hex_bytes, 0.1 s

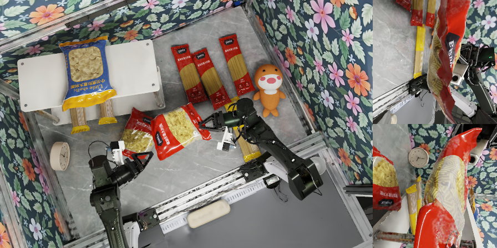R 55 1268 233, -97 12 -20, -11 -99 -3, 18. L -145 1220 106, 72 43 54, 37 -90 23, 82. Camera 1524, 0 98 19, 100 0 0

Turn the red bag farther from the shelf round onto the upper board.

800800800800800800E1880C81882782080E80B227
